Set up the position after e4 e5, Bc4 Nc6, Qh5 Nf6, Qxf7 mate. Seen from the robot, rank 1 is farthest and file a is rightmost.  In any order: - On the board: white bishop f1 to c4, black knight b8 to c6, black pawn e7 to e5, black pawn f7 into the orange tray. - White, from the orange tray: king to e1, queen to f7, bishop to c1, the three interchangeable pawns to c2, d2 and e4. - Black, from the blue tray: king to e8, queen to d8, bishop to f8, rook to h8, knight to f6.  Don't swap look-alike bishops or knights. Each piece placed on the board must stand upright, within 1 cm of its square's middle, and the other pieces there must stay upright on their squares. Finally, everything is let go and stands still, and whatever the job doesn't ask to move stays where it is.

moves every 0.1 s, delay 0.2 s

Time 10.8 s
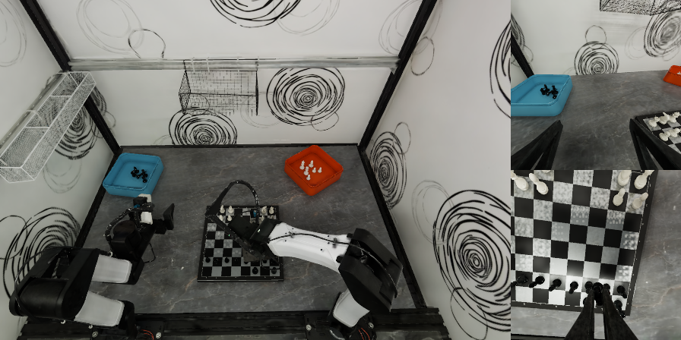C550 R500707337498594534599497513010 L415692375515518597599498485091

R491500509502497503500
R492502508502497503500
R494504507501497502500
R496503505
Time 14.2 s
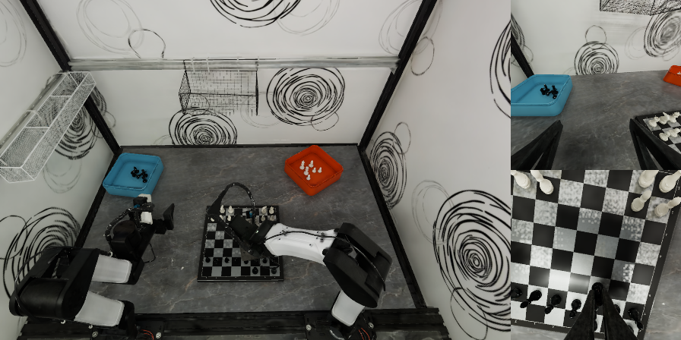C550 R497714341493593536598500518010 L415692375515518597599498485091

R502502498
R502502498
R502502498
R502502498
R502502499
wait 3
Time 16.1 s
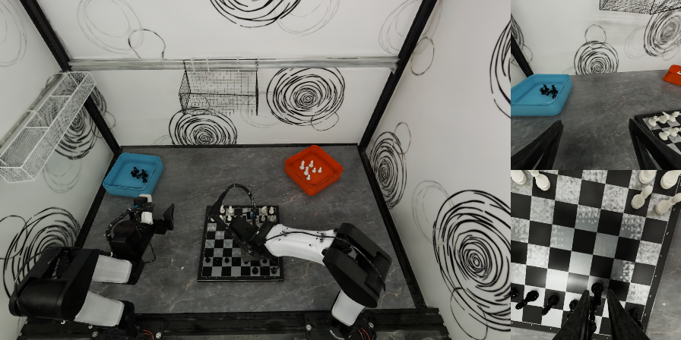C550 R497715340494593535598499518023 L416692375515519597599498485088

R504456511502500502500 L531515479481501503494
R511456518502499501500 L531521479477500504494
R516463518 L524521482478498505494
R520471522500496499500 L520520483478497505494
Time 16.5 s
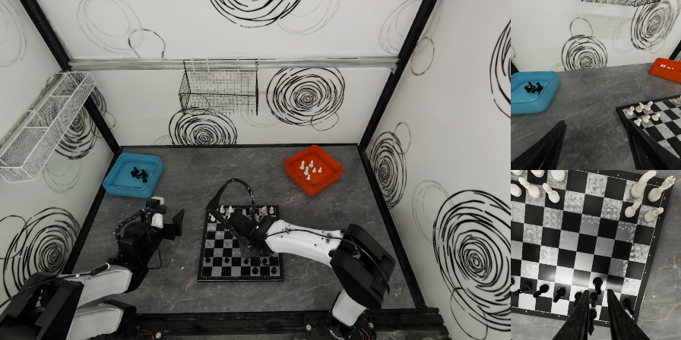C550 R497707342494593536598500517023 L428692369522528594597498477079

R521477525499493500500 L519520482479497505494
R523478531500492501500 L522517481479498505494
R514480522501492501500 L513511486485497504494
R511481522501490501500 L513509486485497504494
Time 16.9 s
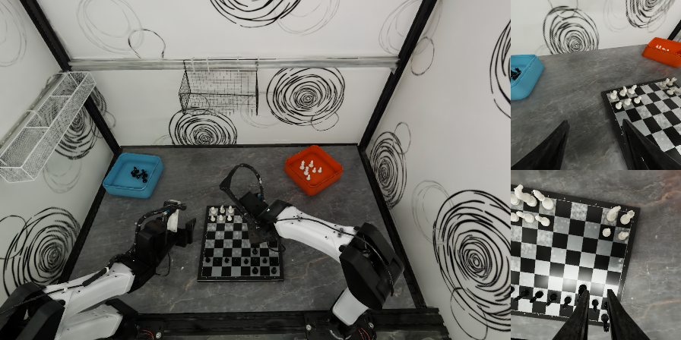C550 R505702351496594535599498516023 L439697363524546586597498474071

R512483525501490502500 L515510484485497505494
R518483533501490502500 L523509481483498506494
R514487526501492501500 L516507486487498505494
R511491525500491500500 L513507485486497505494
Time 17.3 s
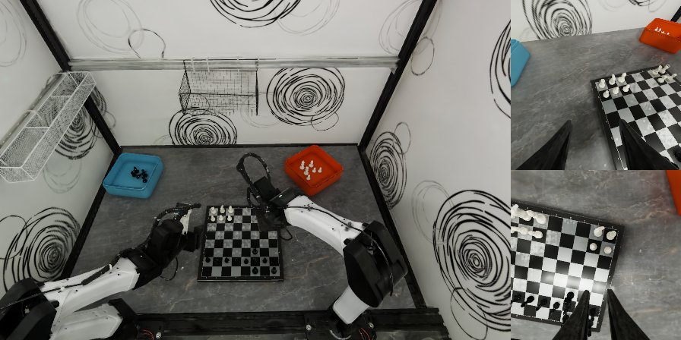C550 R511698360494593535598499521023 L447699358524558578596498472062

R511493526499490501500 L514507483485497506494
R516492534500490501500 L522505481483498507494
R513492526500492501500 L515503485487498505494
R511492525500491501500 L512505484487498506494
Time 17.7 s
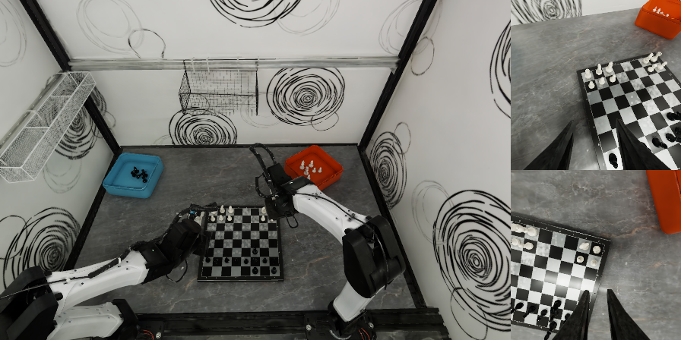C550 R518697369492593535597499525023 L455701353523569569595498470054

R511492527500490501500 L513508480485498507494
R516492534500491502500 L521507478483499508494
R514494525500493501500 L514505483487499507494
R512494524500492501500 L512506482486499507494
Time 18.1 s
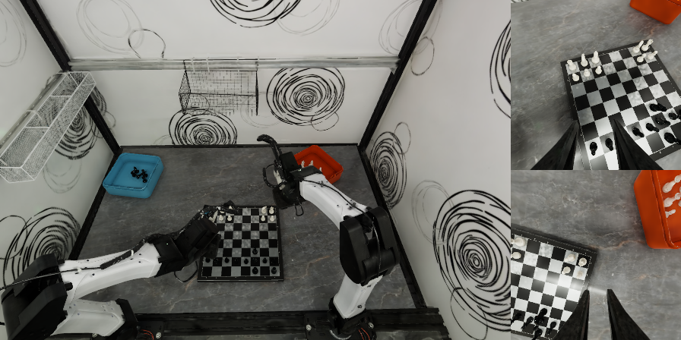C550 R524696379491593535596498529023 L463702348522577559595497469046

R512494526500491502500 L513509479485500508494
R516493534500490502500 L521510476483501508494
R514495526500493502500 L514508480486501506494
R513495524500492501500 L508509481487500507494
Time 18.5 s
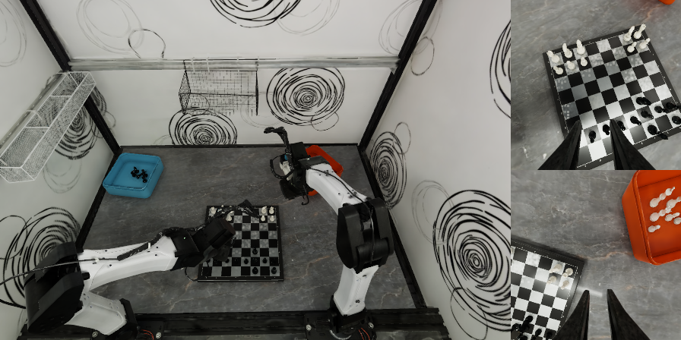C550 R530696388490593535594498533023 L471703344519584550594498467037

R513495524499491502500 L506509482487499507494
R516494533500491502500 L512510482487500508494
R513495524500493502500 L508508484489500506494
R514499522499493502500 L501509486491500506500
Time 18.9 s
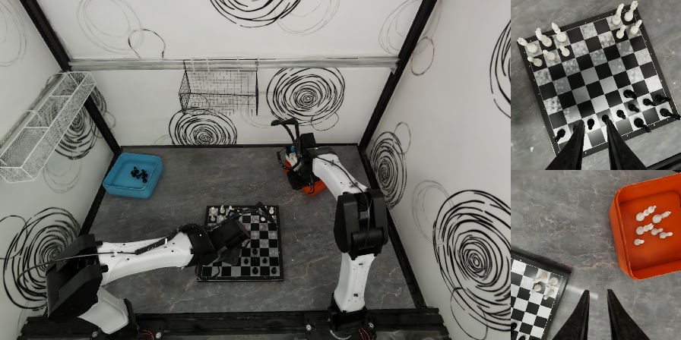C550 R538696400488593535593498537023 L479706339517590539594497465028

R513501522498492502500 L497509488492499506500
R515502532499491502500 L499510490493499505500
R512502522499493502500 L499508491494499505500
R513507518498493502500 L496504493496499504500
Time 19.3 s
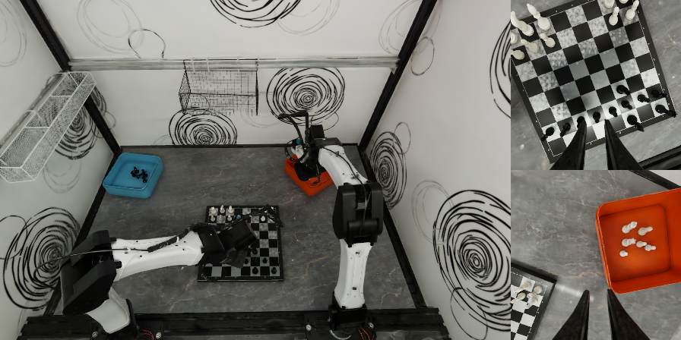C550 R544697409487593535591498541023 L481709336515593534594497465024

R512509518498492502500 L495501495497499504500
R513511525499492503500 L495500495497499503500
R508510518499493503500 L495499496497499503500
R507512511498494503500 L495500496497499503500
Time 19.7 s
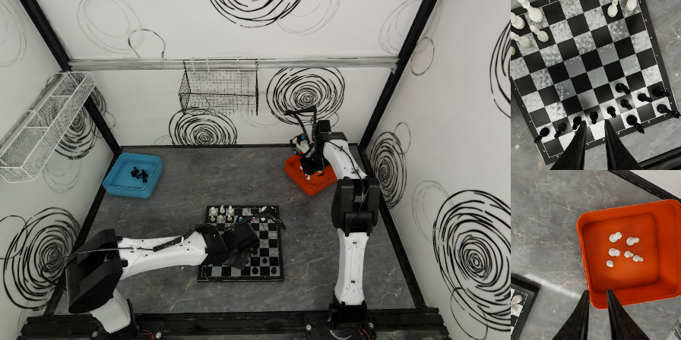C550 R549700416486593534590497544023 L482710335515593532594497465024

R503510507499495503500 L495499496497499504500
R501509509500495503500 L495499496498499504500
R499509508500496503500 L495499496498499504500
R500507508500496503500 L494501496497499504500
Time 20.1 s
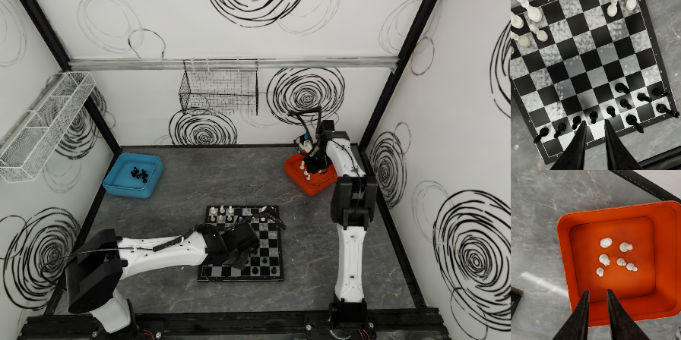C550 R553705421485593532588498547023 L482710335515593532594497465024

R499503506501497503500 L494501496497499504500
R498502504501497503500 L494501496498499504500
R497502503501498503500 L494501496498499504500
R497505503501498503500 L494501497498499504500
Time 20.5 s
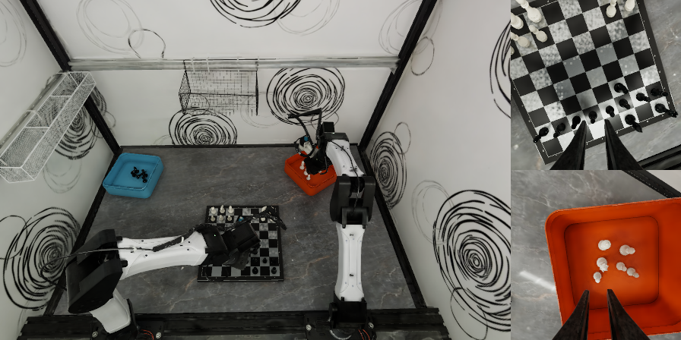C550 R554708423485594531588498548023 L482710335515593532594497465024

R497508503501498503500 L493501497498499504500
R497510502500498503500 L493501497498499504500
R497508502500498503500 L493501497498499504500
R497505502500498503500 L493501497498499504500
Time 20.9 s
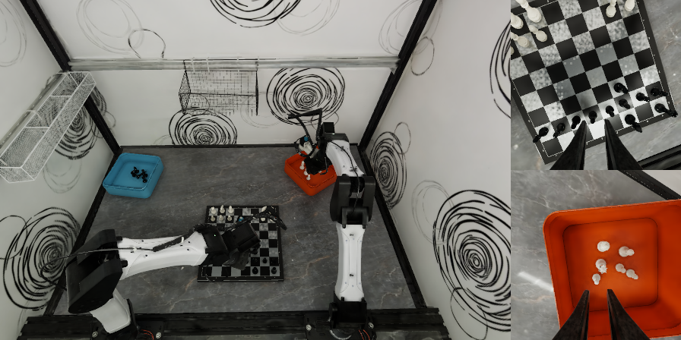C550 R555709423484593532587498548023 L482710335515593532594497465024

R497504501500498503500 L493501497498499504500
R497504501500498503500 L494500497498499504500
R497504500500498503500 L496500498498499503500
R496504500499498503500 L497500499
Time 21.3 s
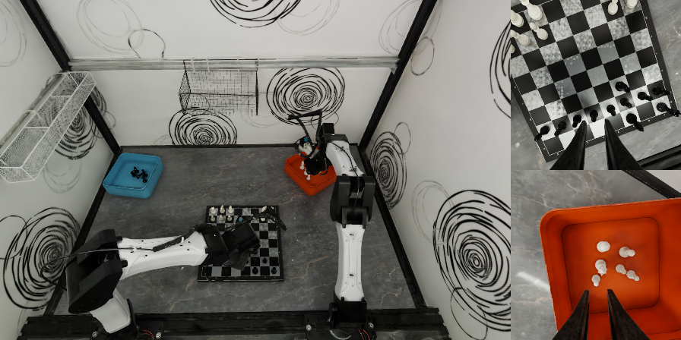C550 R555710424484593533587498549023 L481710335514594531594498465024

R496504500499498503500 L498501499
R496502500499498503500 L498501499
R496501500500498503500
R496500500500498503500
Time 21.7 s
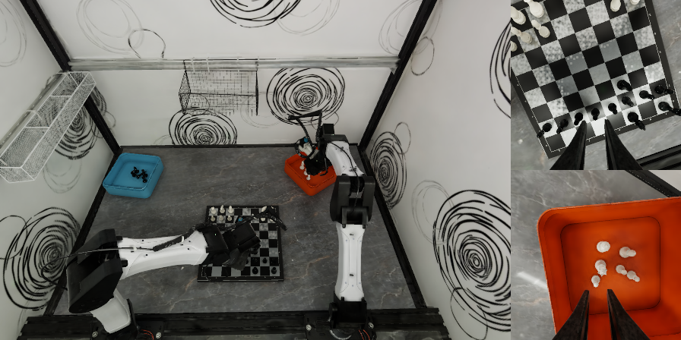C550 R555711424484593532587498549023 L481710334512594531594499466024

R496500500500498503500
R496500500500498503500
R496500500500498503500
R496500500500498503500
R497500500
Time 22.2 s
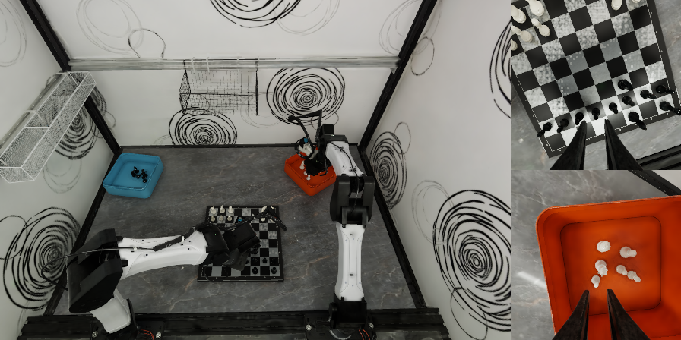C550 R555711424484593532587498549023 L480710334512595530594499466024

hold
hold
hold
hold
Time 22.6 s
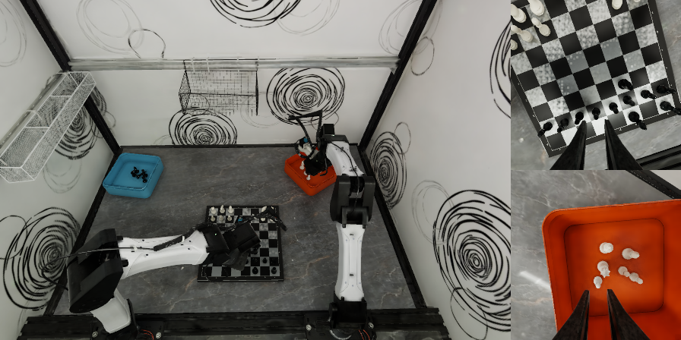C550 R554711424482593532587500550023 L480710334511595530594500466024

hold
hold
hold
R500498501
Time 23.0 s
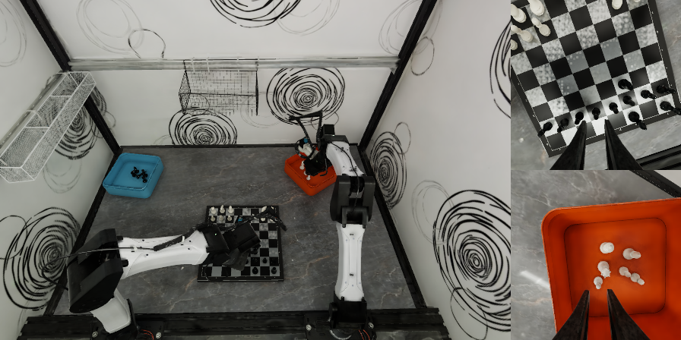C550 R554711423481593532586500550023 L480710334511595530594500466024

R500498501 L501506500
L501511500
L501512500
L501513500
L500513500
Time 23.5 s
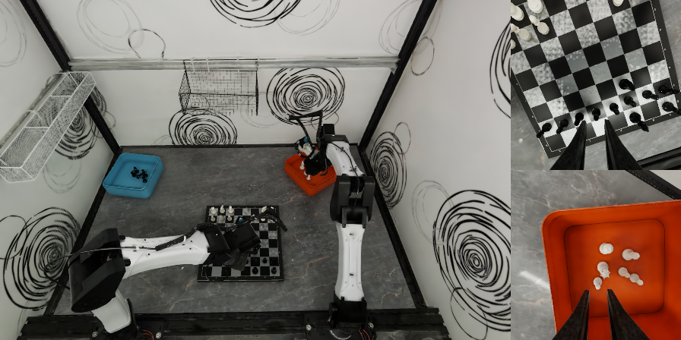C550 R554711424481593532586500550023 L481711334511595530594500466024

L498515499
L498516499
L498516499
L498513499
